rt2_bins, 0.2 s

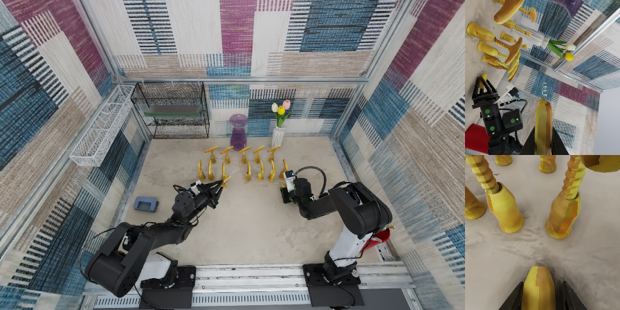R 373 -201 13, 75 19 -63, 25 -97 0, 35. L 301 106 191, 72 -70 -3, 32 29 90, 12. Camera -113 60 883, 63 0 -78, -1 -100 -1

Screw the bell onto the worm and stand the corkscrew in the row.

0 126 127 126 127 131 128 255 128 128 128 128 128 128 255
